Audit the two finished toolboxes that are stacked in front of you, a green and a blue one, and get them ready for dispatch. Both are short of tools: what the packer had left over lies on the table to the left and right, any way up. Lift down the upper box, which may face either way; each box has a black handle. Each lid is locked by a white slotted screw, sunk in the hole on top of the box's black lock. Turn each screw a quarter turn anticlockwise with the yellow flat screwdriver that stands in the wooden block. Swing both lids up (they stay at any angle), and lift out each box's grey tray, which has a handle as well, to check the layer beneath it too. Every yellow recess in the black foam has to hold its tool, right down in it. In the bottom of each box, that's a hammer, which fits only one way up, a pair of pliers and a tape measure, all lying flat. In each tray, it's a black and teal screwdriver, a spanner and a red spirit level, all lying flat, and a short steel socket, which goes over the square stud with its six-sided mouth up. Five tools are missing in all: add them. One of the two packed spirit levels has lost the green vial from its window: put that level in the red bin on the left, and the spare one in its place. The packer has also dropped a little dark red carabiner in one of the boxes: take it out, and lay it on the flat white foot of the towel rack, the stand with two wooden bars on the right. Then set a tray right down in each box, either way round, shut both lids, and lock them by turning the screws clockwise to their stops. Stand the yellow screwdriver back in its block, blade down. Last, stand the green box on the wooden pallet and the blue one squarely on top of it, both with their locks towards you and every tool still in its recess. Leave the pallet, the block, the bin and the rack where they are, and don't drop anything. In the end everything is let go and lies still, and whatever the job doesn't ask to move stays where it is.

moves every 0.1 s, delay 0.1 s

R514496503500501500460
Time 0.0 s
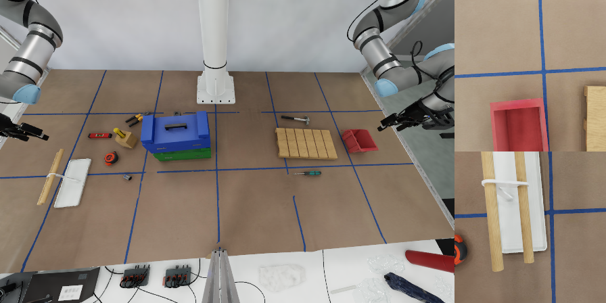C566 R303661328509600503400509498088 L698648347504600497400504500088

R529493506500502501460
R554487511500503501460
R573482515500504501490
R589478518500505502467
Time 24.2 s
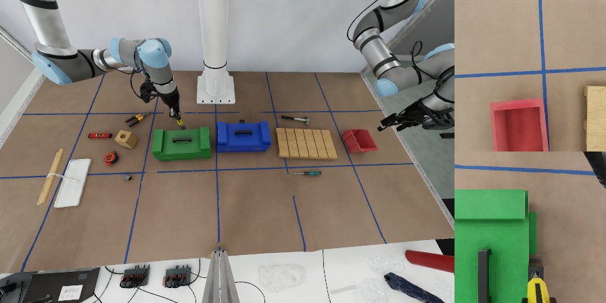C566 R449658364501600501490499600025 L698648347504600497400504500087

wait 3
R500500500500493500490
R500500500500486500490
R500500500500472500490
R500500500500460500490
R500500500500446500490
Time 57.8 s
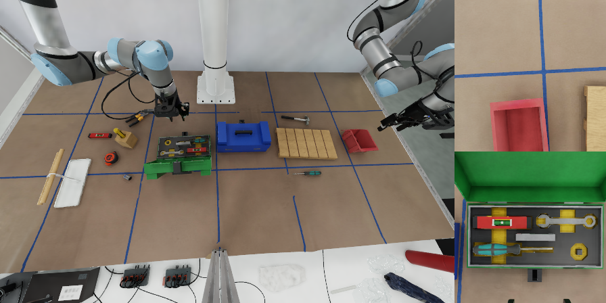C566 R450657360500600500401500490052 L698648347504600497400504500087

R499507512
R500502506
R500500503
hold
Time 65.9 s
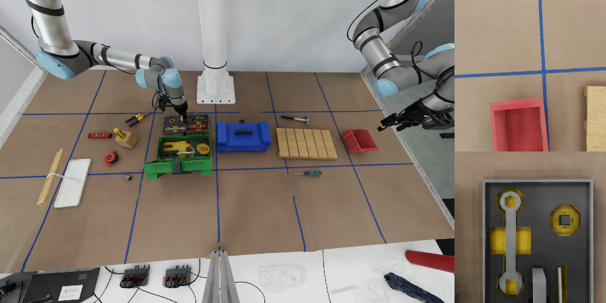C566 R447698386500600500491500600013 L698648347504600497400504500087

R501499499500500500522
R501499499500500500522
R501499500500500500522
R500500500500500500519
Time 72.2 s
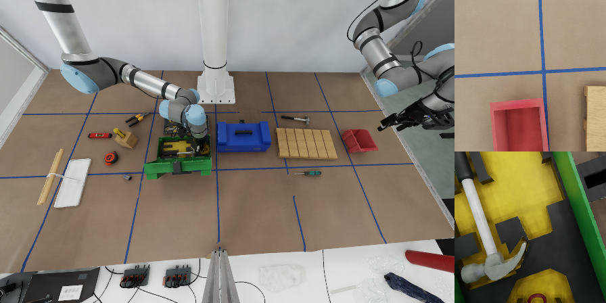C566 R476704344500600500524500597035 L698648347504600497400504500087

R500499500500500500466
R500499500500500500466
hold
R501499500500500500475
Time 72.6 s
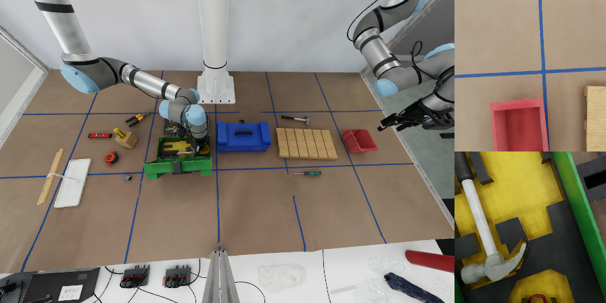C566 R476704344500600500525500597023 L698648347504600497400504500087

R501499500500500500481
R501500500500500500481
R501500500500500500481
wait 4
R500490500
R499480500
R499465500
R499451499
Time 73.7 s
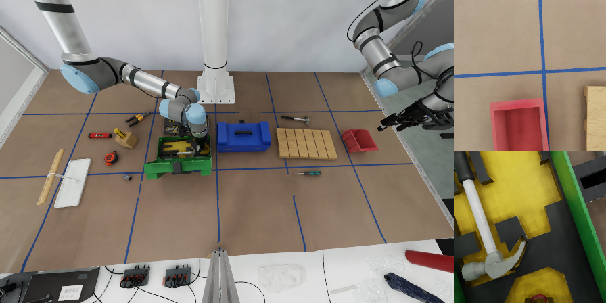C566 R477702344500600500524500597019 L698648347504600497400504500087

R492447496500495501490
R485447493500490501490
R462454485502475504490
R440461478503461506490
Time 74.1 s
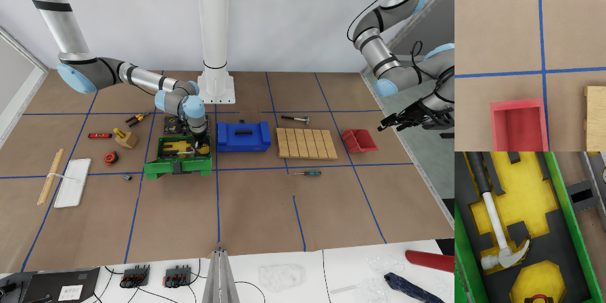C566 R475690343499600500521500598019 L698648347504600497400504500087

R418473474504449508490
R403482472505441509490
R394489473507437510490
R390494474508434510490
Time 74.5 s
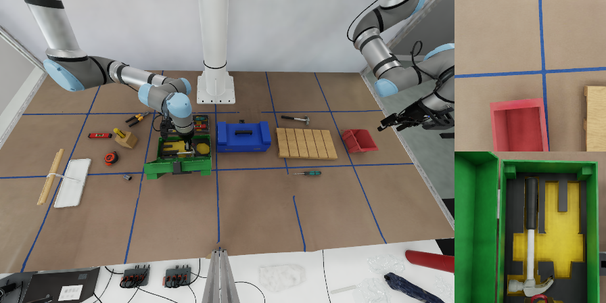C566 R458683337493600501482497598019 L698648347504600497400504500087

R387496475510434510490
R386497475511433510490
R386498473513434510490
R387498470515434510490
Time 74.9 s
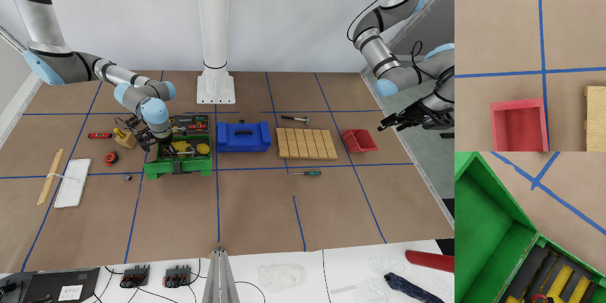C566 R432682331483599502434487574019 L698648347504600497400504500087

R390499464517434510490
R392499458518434510490
R395499450520434510490
R397499443521435510490
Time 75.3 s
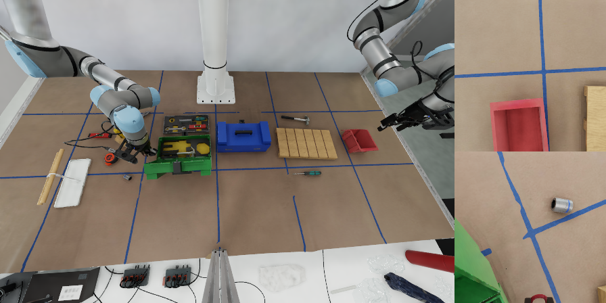C566 R406681322474596503407474525019 L698648347504600497400504500087

R400499439523436510490
R401499435524436510490
R402499434526437509490
R404499433528438509490
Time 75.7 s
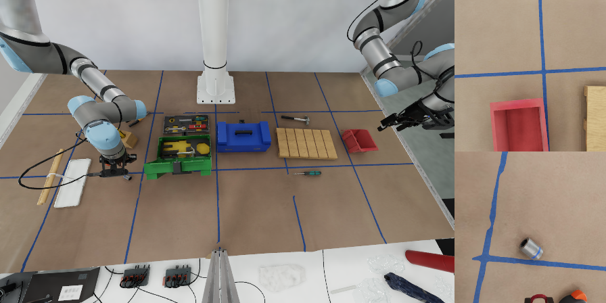C566 R382681308464593503411466469019 L698648347504600497400504500087

R404499433529439509490
R404500433530439509490
R405505436532440509490
R405510439532441509490
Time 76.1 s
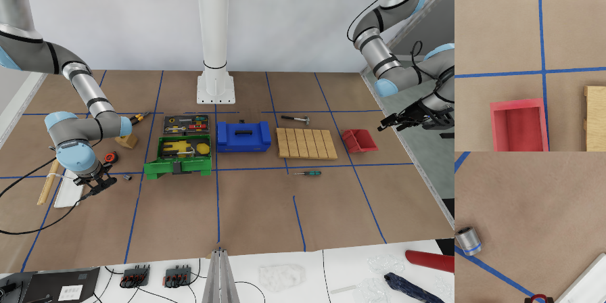C566 R360682291455589503443474422019 L698648347504600497400504500087

R415519451528450508490
R424528462524459506490
R439534476517472504490
R451538487511483503490
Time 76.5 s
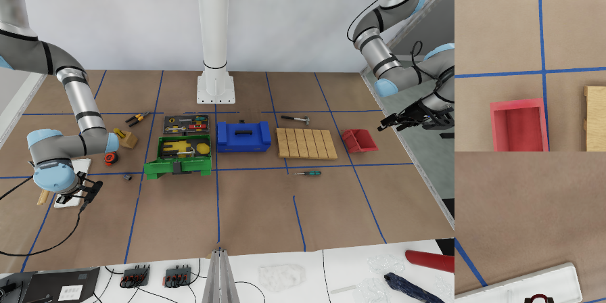C566 R339686279447585503484493402019 L698648347504600497400504500087

R462538494506491501490
R468537498503496501490
R475532500
R481528501
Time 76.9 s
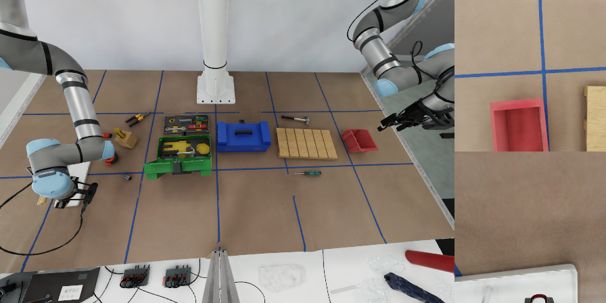C566 R329695276446584503494500400019 L698648347504600497400504500087

R487519501
R492512501
R496507501
R498504501
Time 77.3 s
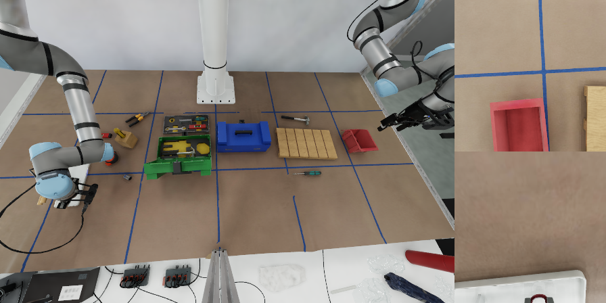C566 R325700276445584503495500400019 L698648347504600497400504500087

R499502500
hold
hold
hold
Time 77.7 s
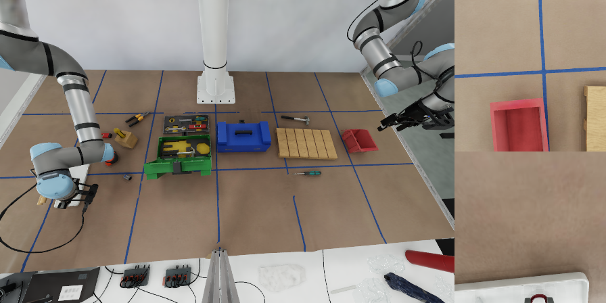C566 R325701276445584503495500400019 L698648347504600497400504500087

hold
hold
R501499500500500500515 L485502503500500500464
R501499500500500500515 L471504506500500500464
R506491499499500500515 L446508512500500500464
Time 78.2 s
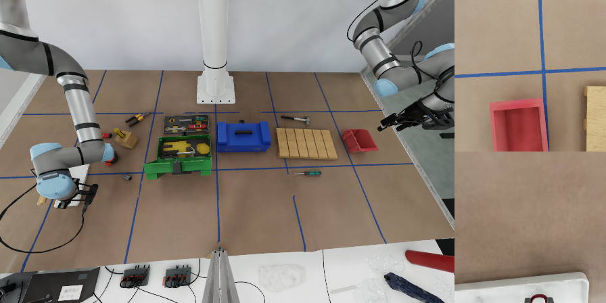C566 R325701276445584503495500400019 L697649347504600497400504500087

R511483499500500500515 L427510516
R518471499500500500514 L412512519501499501474
R523462499 L402513522501499501488
R524461506499503498500 L397514523
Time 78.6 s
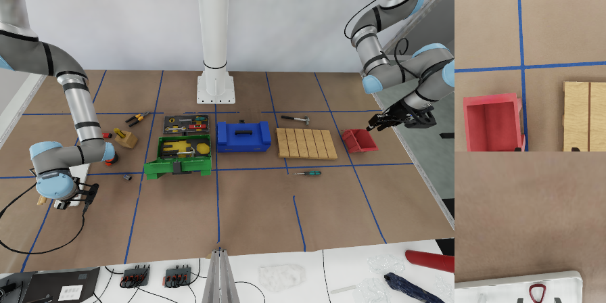C566 R328697276445584503495500400034 L682651350504600497400504499051

R524463512497505496500 L394514524
R525471534492515490500 L393515524
R525478553488523485500 L393515524500499501500
R527483573485532480500 L392515524
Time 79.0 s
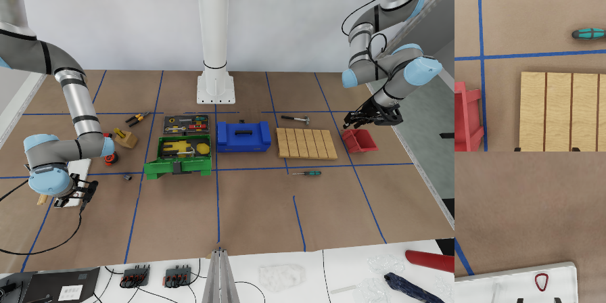C566 R335689279449586503490498401034 L657654355503600498400503499052

R529486586483538476500 L392515524
R530488595483543474500 L392514524501499501500
R531488599485545472500 L391514524
R531489599487546472500 L392514525
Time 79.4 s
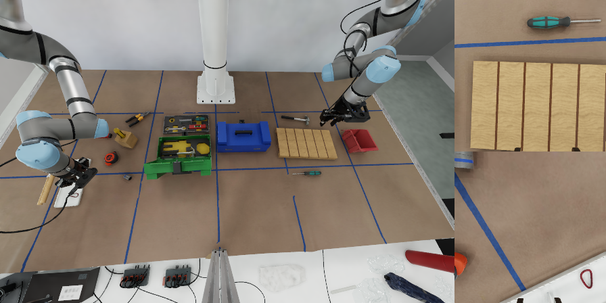C566 R341685298467594503460489409034 L631658360503600498400503498052

R532489598490545472500 L392514525501499501500
R527490584492539476500 L392514525
R523491571494532480500 L392514524
R515494549497522486500 L392514524500499501500
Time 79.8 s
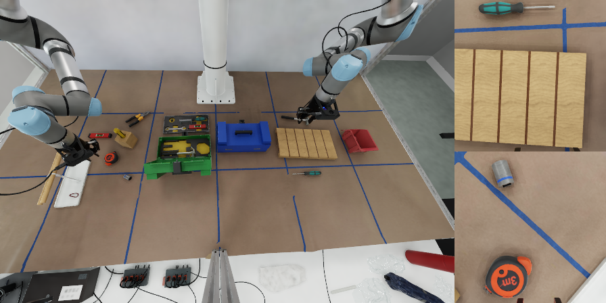C566 R348683320490599501428493431034 L605662366502600499400502497052

R509496531498514491500 L392514524
R505498517499507495500 L392514525500499501500
R502499508500504498500 L392514525
R501500504 L392514525501499501500
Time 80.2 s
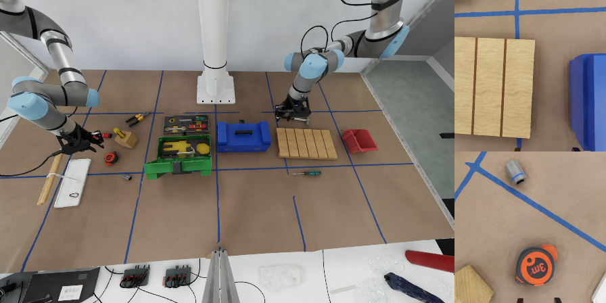C566 R351681329499600500418499442034 L579665371502600499400502497052

R500501502 L392515525
L395515524
L397515524501499501500
L412514520
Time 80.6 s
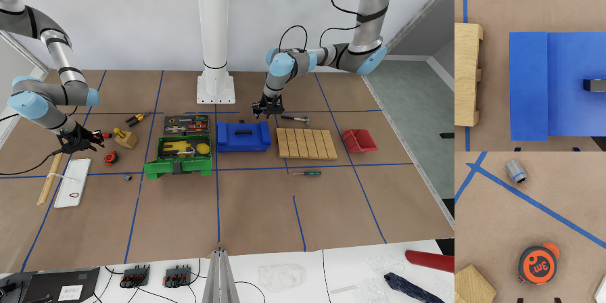C566 R352681330500600500418500443034 L553669376501600499400501496052

L427514517
L451514512
L470515507
L484512504
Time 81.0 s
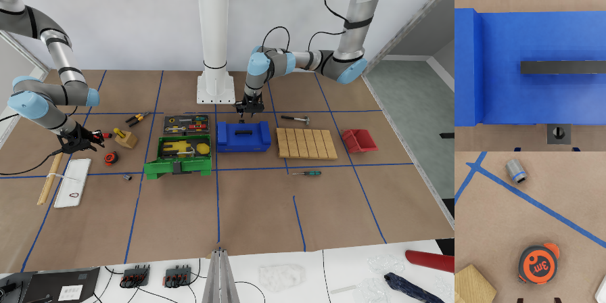C566 R351682330500600500418500443034 L534673381500600500400500495052

L492509502
L496505501
L498503500
L498501500
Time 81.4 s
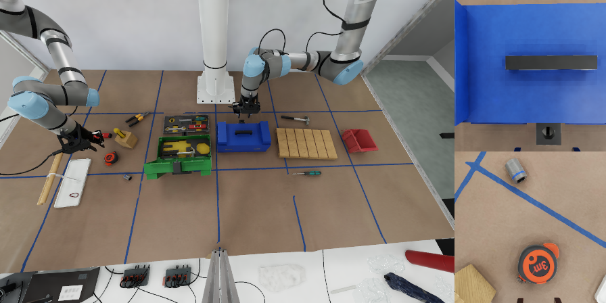C566 R351682330499600500418500443034 L532675381500600500400500495052

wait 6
L499511500
L497523500500499500500
L497531499
L498537500
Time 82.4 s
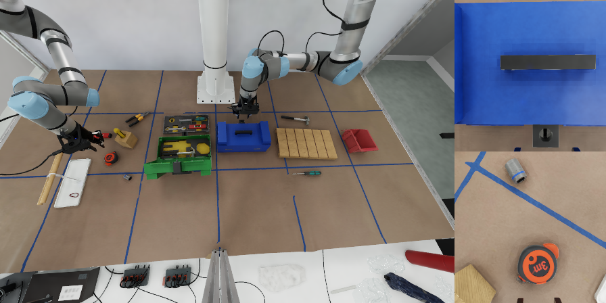C566 R351682330499600500418500443034 L531678381500600500400500495052

L499537500
L500536500
L501527500
L501518500
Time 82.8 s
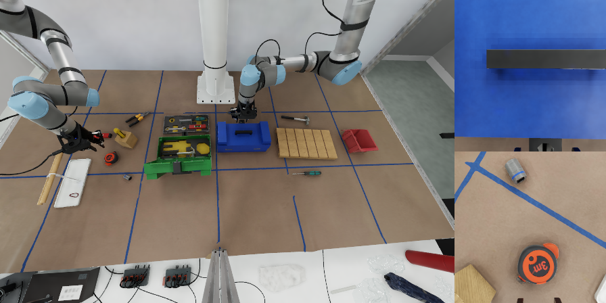C566 R351682330499600500418500443034 L530685381500600500400500495052

L501510500
L501505500
L501503500
L501502500
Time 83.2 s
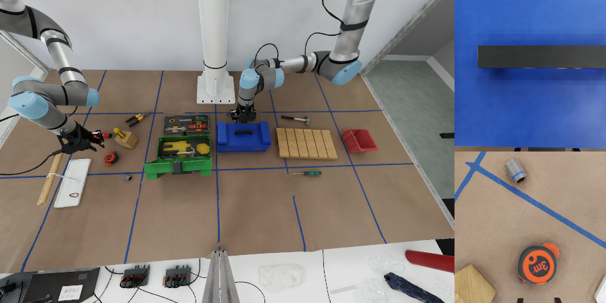C566 R351682330499600500418500443034 L530689381500600500400500495052

hold
hold
hold
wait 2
L500499500500500500460
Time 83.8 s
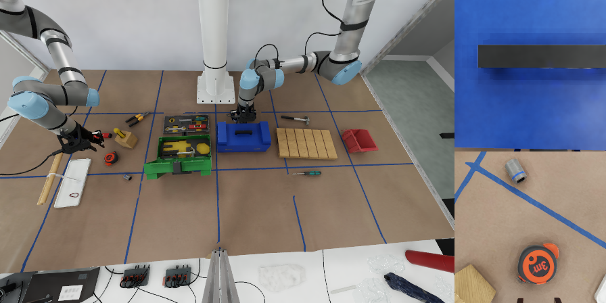C566 R351682330499600500418500443034 L531689381500600500400500494052

L500499500500500500460
L500499500500500500460
hold
L500499500500500500460
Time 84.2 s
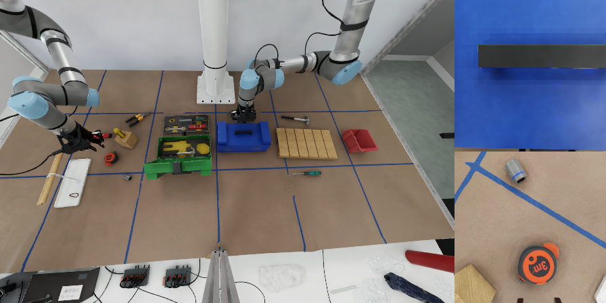C566 R351682330499600500418500443034 L531689381500600500400500494031

L500499500500500500469
L500499500500500500469
L500499500500500500469
hold
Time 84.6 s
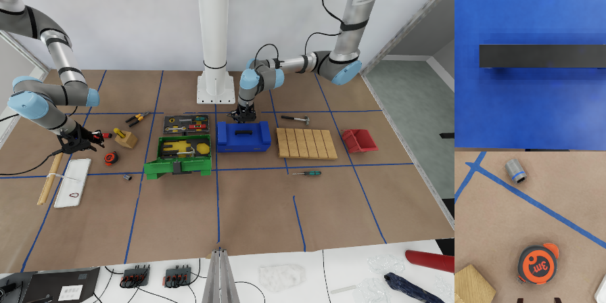C566 R351682330499600500418500443034 L531689381500600500400500494031

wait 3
L500489496
L500477493
L500466487
L500458483
L501455477
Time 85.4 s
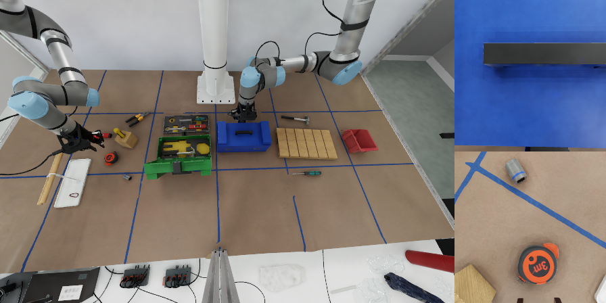C566 R351682330499600500418500443034 L531685380500600500400500494031

L501453474
L501455470
L501456467
L502459463
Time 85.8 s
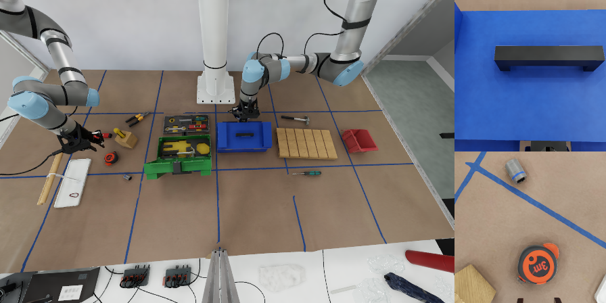C566 R351682330499600500418500443034 L531674374500600500400500494031

L502462460
L502466457
L502470455
L502474452
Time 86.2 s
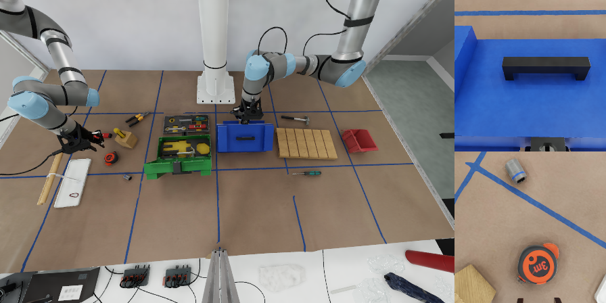C566 R351682330499600500418500443034 L532664365500600500400500494031

L503477450
L503481448
L503485447
L503489445
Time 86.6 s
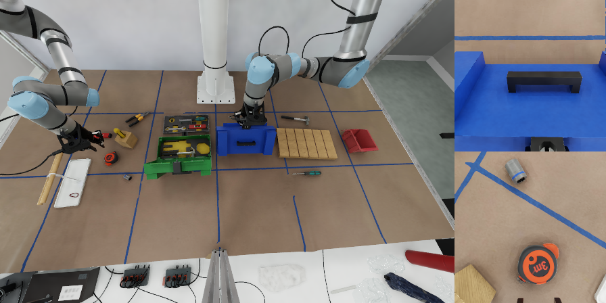C566 R351682330499600500418500443034 L532658353500600500400500495031

L503493445
L503498444
L503501444
L503506445
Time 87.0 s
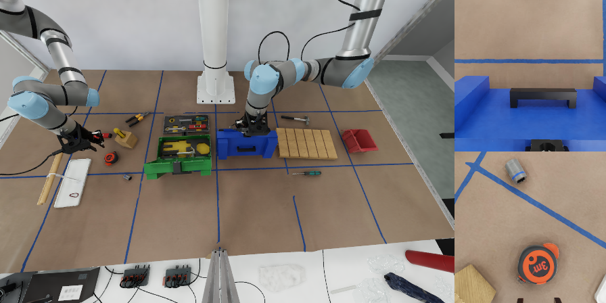C566 R351682330499600500418500443034 L533656340500600500400500494031

L503509446
L503514447
L503518448
L503520451
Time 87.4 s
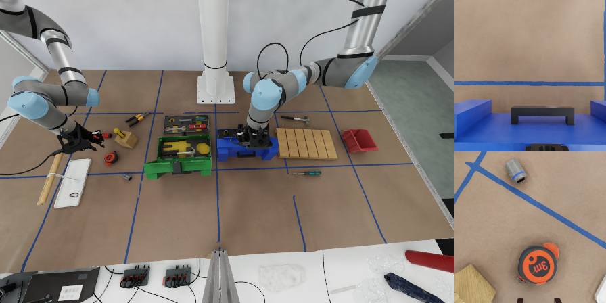C566 R351682330499600500418500443034 L534658327500600500400500494031

L503521455
L502516467
L502511478
L501506487
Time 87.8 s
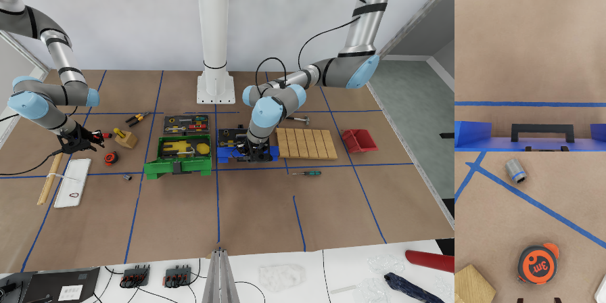C566 R351682330499600500418500443034 L534663317500600500400500494031

L501503493
L500501496
L500500497
L500500498
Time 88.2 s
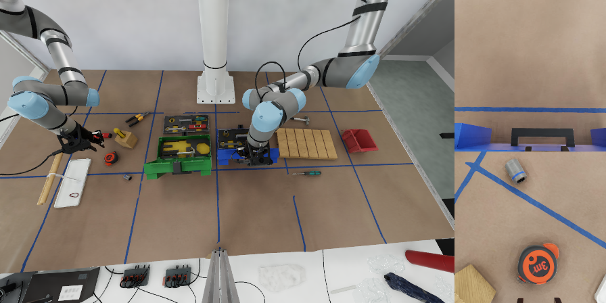C566 R351682330499600500418500443034 L534664315500600500400500494031

hold
hold
hold
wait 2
L500500500500500500521
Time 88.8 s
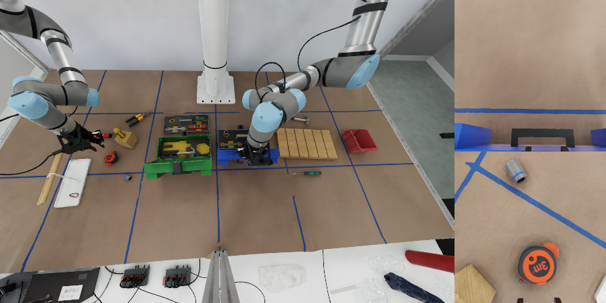C566 R351682330499600500418500443034 L535664315500600500400500494031

L500500500500500500521
L500500500500500500521
L500500500500500500521
L500500500500500501520
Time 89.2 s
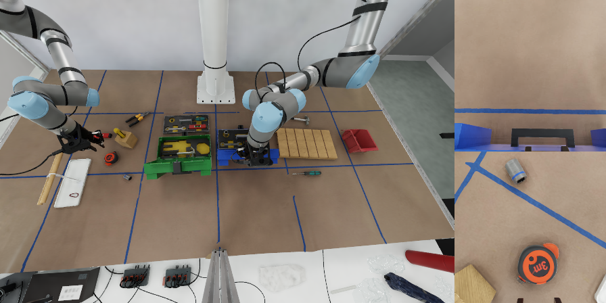C566 R351682330499600500418500443034 L535664314500600500400500494039

L500501501500500501506
hold
hold
L501501501
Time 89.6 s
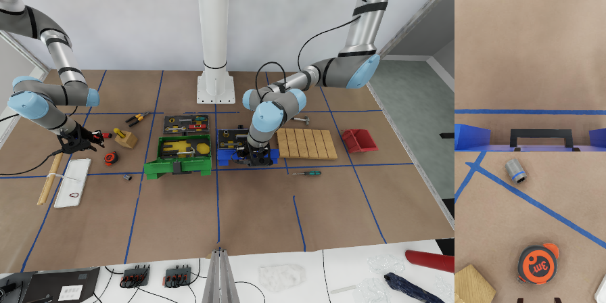C566 R351682330499600500418500443034 L534664314500600500400500495052

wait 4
L500494500
L500488500
L500479500
L500472500
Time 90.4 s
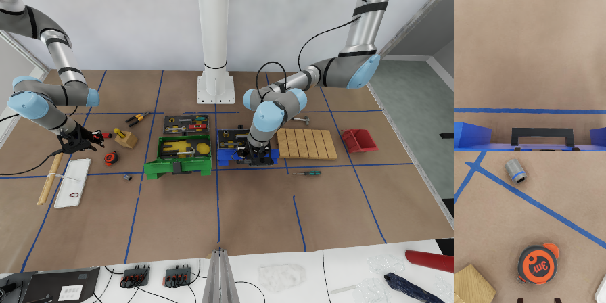C566 R351682330499600500418500443034 L535663315500600500400500494052

L498466506
L498462511
L497463532
L496466551
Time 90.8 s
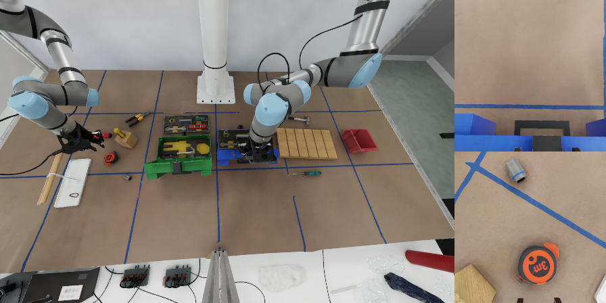C566 R351682330499600500418500443034 L535656316500600500400500494052

L496474571
L496483586
L496490594
L495495598
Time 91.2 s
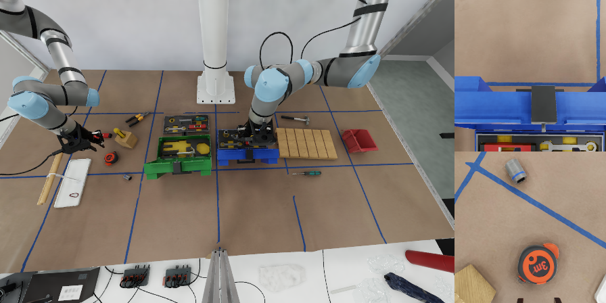C566 R351682330499600500418500443034 L533649331499600500400499494052

L495502600
L495508600
L496519594
L496529588
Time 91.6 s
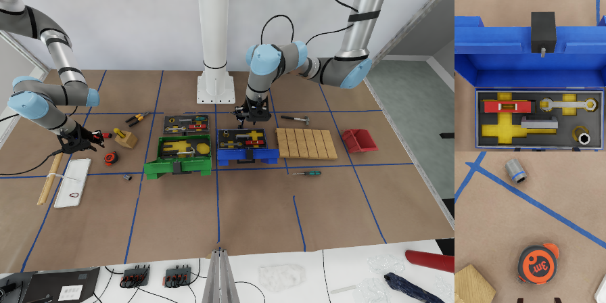C566 R351682330499600500418500443034 L532649354500600500400500494052

L497532571
L497532556
L498524537
L498516522
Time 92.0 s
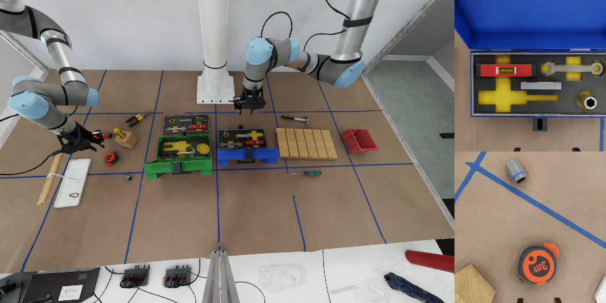C566 R351682330499600500418500443034 L531656373500600500400500494052

L499509512
L499505506
L499502503
L499501502
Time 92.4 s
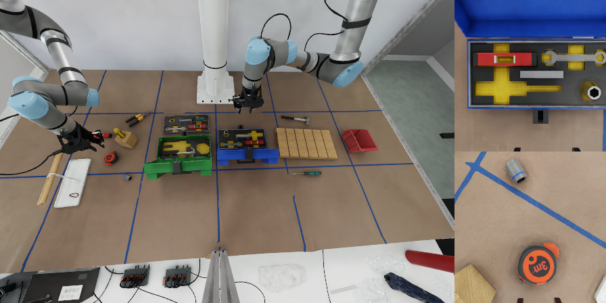C566 R351682330499600500418500443034 L531659376500600500400500494052

hold
hold
hold
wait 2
L500505495500489500482
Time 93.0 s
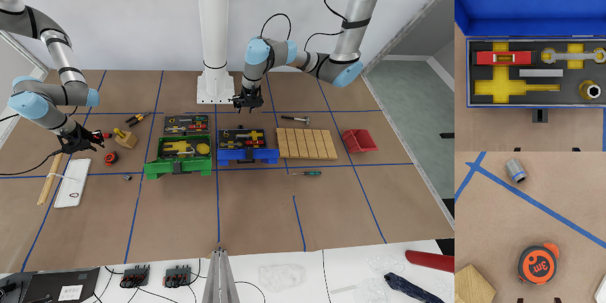C566 R351682330499600500418500443034 L531659377500600500400500494052

L501510490500479500482
L501518482500462500482
L502526476501449500490
L502531471501438500491
